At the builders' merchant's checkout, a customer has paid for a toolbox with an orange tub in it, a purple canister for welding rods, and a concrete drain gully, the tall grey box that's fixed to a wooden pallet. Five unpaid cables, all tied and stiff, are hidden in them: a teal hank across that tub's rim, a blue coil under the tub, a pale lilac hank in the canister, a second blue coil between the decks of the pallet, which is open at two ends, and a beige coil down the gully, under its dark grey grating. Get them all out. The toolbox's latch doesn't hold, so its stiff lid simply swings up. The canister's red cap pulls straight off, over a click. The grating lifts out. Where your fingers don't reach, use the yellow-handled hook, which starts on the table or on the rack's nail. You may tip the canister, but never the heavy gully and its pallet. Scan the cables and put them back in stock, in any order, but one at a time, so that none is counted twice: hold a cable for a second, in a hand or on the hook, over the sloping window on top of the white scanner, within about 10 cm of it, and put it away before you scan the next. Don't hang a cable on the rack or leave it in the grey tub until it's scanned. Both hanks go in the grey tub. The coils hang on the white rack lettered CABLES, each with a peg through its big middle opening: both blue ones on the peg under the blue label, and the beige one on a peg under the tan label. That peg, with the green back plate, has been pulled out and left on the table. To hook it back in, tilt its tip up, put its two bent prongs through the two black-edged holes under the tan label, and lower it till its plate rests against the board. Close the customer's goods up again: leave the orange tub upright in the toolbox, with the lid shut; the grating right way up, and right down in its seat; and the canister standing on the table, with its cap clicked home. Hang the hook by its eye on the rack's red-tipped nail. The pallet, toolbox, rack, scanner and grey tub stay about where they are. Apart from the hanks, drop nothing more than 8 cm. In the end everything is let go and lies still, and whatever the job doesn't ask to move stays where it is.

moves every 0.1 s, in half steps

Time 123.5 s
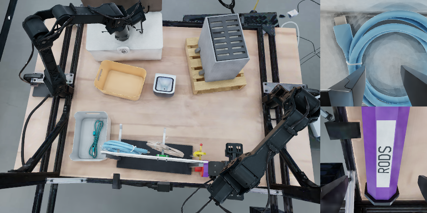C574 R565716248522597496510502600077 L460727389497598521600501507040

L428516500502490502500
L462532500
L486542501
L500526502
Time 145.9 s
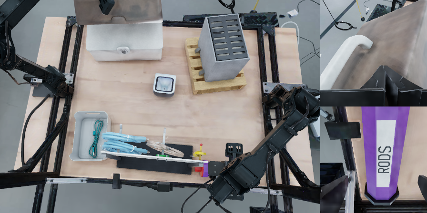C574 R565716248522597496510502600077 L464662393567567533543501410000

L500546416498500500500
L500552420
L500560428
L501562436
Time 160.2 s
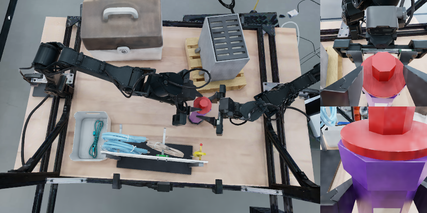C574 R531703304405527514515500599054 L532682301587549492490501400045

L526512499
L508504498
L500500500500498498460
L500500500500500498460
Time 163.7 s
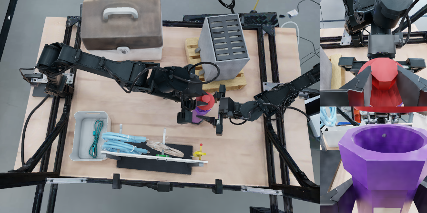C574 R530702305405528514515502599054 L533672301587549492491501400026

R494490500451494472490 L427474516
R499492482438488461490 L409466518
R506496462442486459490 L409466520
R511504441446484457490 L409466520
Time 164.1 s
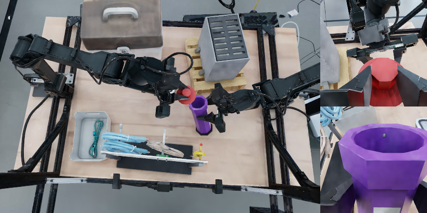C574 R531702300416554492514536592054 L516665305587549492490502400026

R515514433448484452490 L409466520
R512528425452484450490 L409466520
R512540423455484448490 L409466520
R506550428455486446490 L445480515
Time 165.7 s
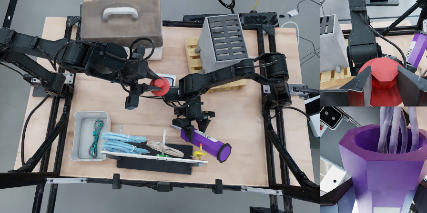C574 R533714275508541409579553531054 L498657309587548492490502400026

hold
hold
hold
hold
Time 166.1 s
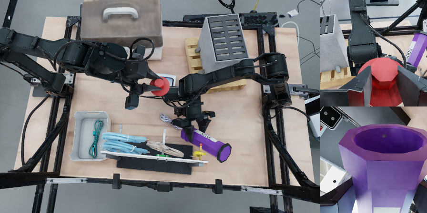C574 R533714275508542409579553531054 L498657309587548492490502400026

hold
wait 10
R497492524521506517490
R494486546542512532490
R493484552552514542490
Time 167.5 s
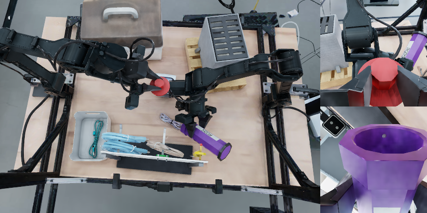C574 R532712280497557418573557537054 L498657309587548492490502400026

R498488544552514544490
R498490538552514544490
R496490534550514546490
R493488530546512548490
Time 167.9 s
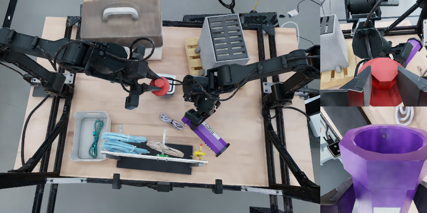C574 R532710288470577443558562553054 L498657309587548492491502400026

R493486526546512550490
R491480522544510550490
R491478520543508552490
R493478522543506554490
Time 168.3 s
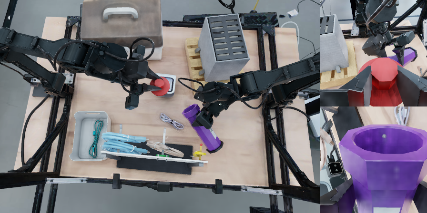C574 R530708292444575466543562566054 L498657309587548492491502400026

R493476520543506554490
R495474520545504552490
R497472520546504550490
R501478524550504546490 L542510492
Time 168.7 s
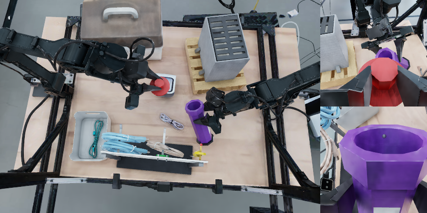C574 R529703297417555490521548585054 L499657309587548493491502400026

R503480526554504543490 L579522484498500502490
R507484528558504537490 L597528479
R511488529560506533490 L595526479
R511508529551506524490 L597526481
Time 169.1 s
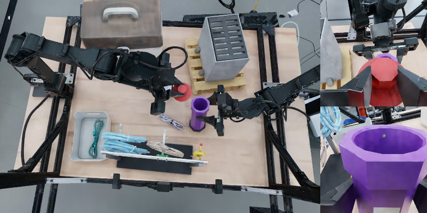C574 R530700302406532509514515598054 L517663306587549493491501400026

R509526526545506516490 L597526481498502500490
R505528514524506507490 L587530480
R502526506506504504490 L579536482
R500512502 L548550490
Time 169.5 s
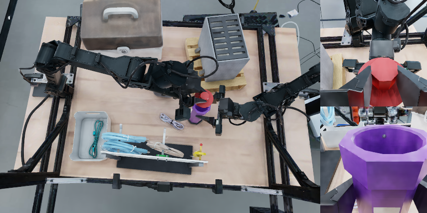C574 R531705305404525515516502599054 L534670302586550491490499400026

L520558495
L502538498
L500510498
hold
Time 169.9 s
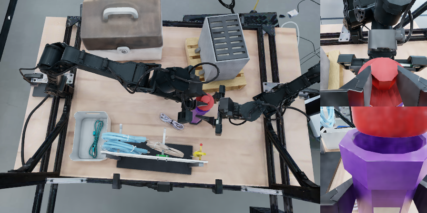C574 R531705305404524515516503599054 L535677302586550491490499400026

hold
hold
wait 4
L498508502
L494516502
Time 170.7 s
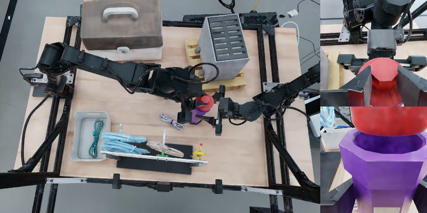C574 R531705305404524515516503599054 L535677302586549491490499400026

L494516500
L498514500
L500518500
L500518500
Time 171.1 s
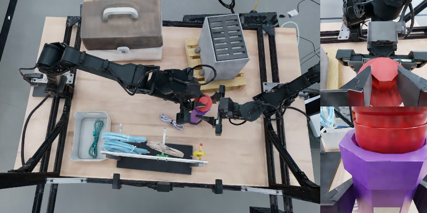C574 R531705305404524515516503599054 L534680302587549491490499400026

L500516500
L500518502
L500516500
L500516502
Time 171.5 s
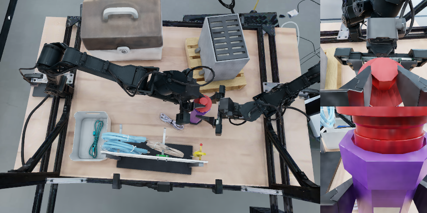C574 R531705305404524515516502599054 L534681302587548491490499401026

L500516500
L500520502
L500520502
L500520502
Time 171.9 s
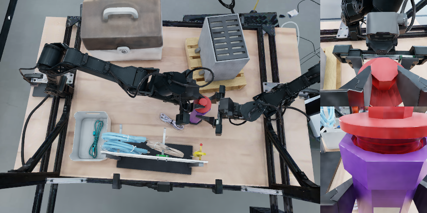C574 R531705305404524515516502599054 L534684302587548491490499401026

L500516502
L500512500
L500512500
L500514500
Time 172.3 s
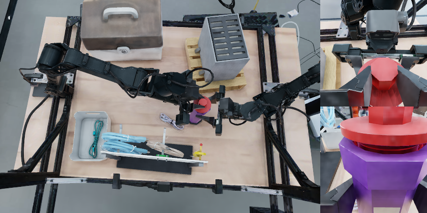C574 R531705305404524515516502599054 L534684302587548491490499401026

L500516502
L500516502
L500518502
L500518502
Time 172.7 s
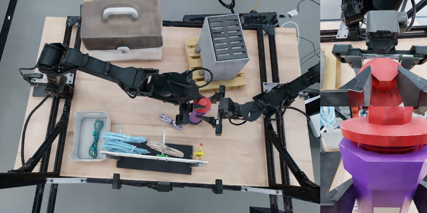C574 R531705305404524515516502599054 L534684302588547491490499401026

L500518500
L500522502
L500522502
L498522502
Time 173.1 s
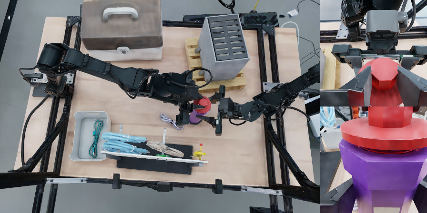C574 R531705305404524515516502599054 L534685302588547491490499401026

L498522500
L498514500
L498514502
L498516500
L500516502
L498516500
L498514500
L498516500
L498514502
L500508500
L498500498
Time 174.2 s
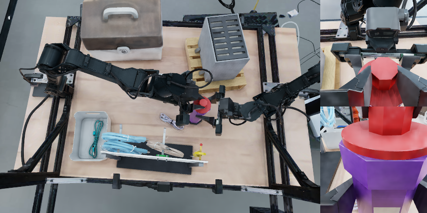C574 R531705305404524515516502599054 L535685302588547491490499401026

hold
L498508500
R500502498502498498524 L500508500500500504521
R500500498500500500524 L500508502500500504521
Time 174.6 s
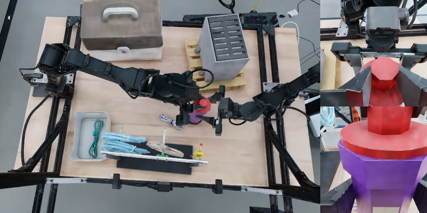C574 R531705305404525515516502599064 L534686302587549491490499401035

R500500500500500500521 L498506500500500502517
R500498500500500500505
hold
hold
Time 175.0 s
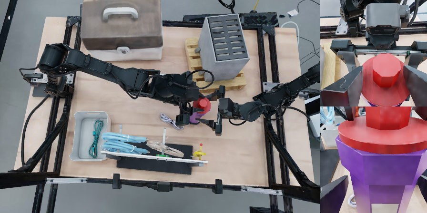C574 R531706305405526515516502599076 L534687302586550491490499401045

hold
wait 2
R542490492 L462480502
R583480486 L424462510
R584478488509488486500 L420490510513518511500
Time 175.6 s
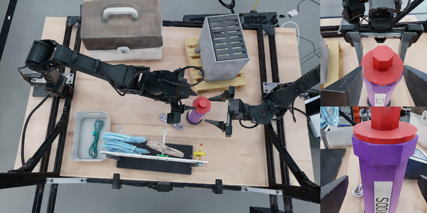C574 R541702303404526514515501599076 L525682303586550490489500401045

R562474495517478471500 L434528505525534523500
R552452505516466457500 L448558501534544530500
R553432515514462451500 L454570496534544530500
R567422525506468452500 L460578492534546530500
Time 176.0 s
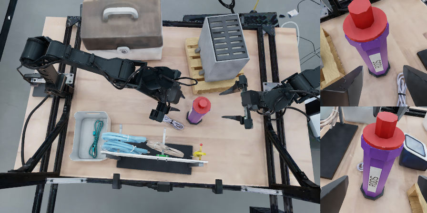C574 R552692305414552498491490599076 L514693304569569480459515410045

R579418526500474454500 L459584490536546530500
R593426523492482452500 L459590488535546528500
R599432517487486449500 L459596488535546528500
R562462507492492468500 L459600490535548528500
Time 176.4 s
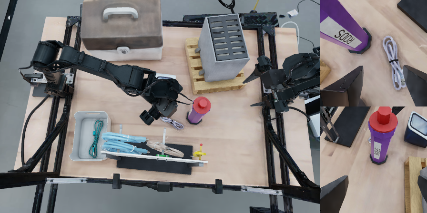C574 R570677309435574485478501598076 L505711302546586479429522433045

R520488503496500490500 L458600492533548526500
L474560495521530515500
L490522498506510504500
hold
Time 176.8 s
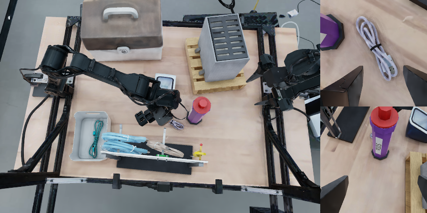C574 R571676310436575484478501598076 L500721301535592483416522450045

hold
hold
hold
L521530487502486494500
L541556474505474488500
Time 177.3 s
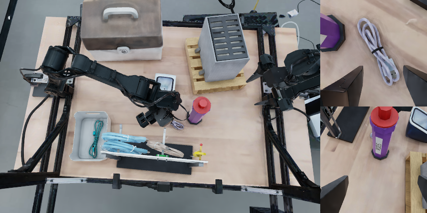C574 R571676310436575484478501598076 L503725299538591485420525446045

L537564478504480490500
L527550489502492496500
L514526497
L506508500
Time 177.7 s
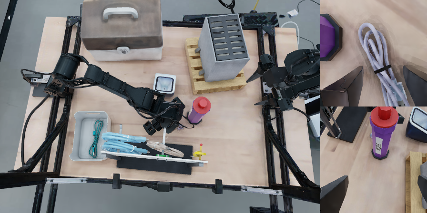C574 R571676310436575484478501598076 L507733297541590489424528441045

L500500500500500500460
L500500502500500500460
L502500502500498500467
L500498502500498500486
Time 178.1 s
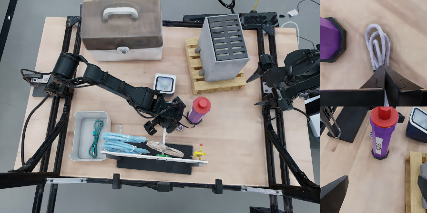C574 R571676310436575485478501598076 L508732297543590489425529441001

L498506502
L498506502
L498504500
L496504500
L498504500
L498504502
L498504500
L498504500
L498504500
L498504500
L498504500
L498504500
L498504500
L498504502
L498504500
L498504500
L496506500
L498504502
L496504500
L498504502
L498504500
L498496500500500500514
L498486500500500500509
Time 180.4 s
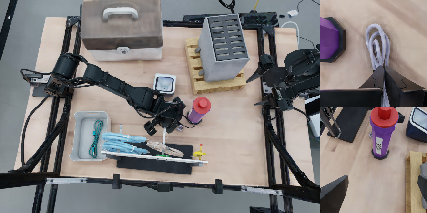C574 R571677310436575485478501598076 L508732297542590489425528441006

L510494496482504505535
L523500489462510510528
L520500491470506507518
L506498496490502500500
